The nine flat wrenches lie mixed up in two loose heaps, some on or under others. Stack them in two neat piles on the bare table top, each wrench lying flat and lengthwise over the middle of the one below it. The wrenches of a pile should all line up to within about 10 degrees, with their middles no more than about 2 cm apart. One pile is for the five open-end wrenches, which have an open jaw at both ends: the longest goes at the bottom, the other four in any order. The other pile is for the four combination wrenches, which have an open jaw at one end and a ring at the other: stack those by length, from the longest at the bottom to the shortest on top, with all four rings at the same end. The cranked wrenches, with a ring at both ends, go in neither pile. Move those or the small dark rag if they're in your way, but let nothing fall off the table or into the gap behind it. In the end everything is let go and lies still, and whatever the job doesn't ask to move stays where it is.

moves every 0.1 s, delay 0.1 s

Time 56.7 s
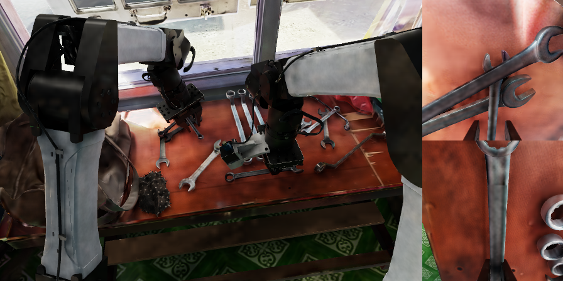C549 R530636345502600500487501599011 L485636380525597504584476549026

R498498500 L499487501504500497500
R498501500 L499492501503500498500
R498503500 L499499500
R499505500 L500507499
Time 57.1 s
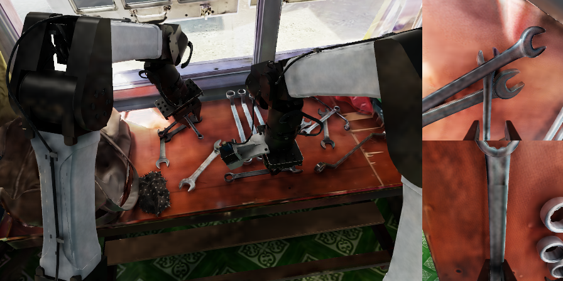C549 R530637344501600500487500599011 L485633380527596508583472548026

R499506501 L500509498
R499505501 L500508499
R499503501 L500506499
R499502500 L500505499
